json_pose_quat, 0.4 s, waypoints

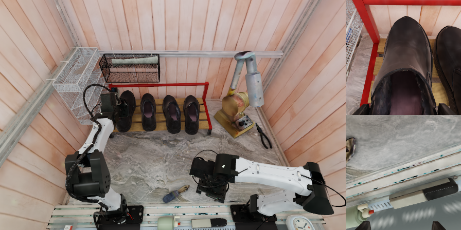R 48 -79 132, -16 7 -98, -37 -93 0, 61. L 472 347 220, 80 6 -59, 7 -100 0, 68. Camera -120 78 871, 64 -2 -77, -1 -100 1
{"right": {"position": [0.048, -0.079, 0.132], "rotation": [0.018, -0.978, 0.190, 0.086], "gripper": 0.061}, "left": {"position": [0.472, 0.347, 0.220], "rotation": [0.018, -0.892, -0.032, -0.451], "gripper": 0.068}}

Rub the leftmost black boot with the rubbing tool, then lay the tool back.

{"right": {"rotation": [0.019, -0.978, 0.190, 0.088], "gripper": 0.060}, "left": {"position": [0.471, 0.346, 0.218], "rotation": [0.016, -0.892, -0.028, -0.451], "gripper": 0.027}}
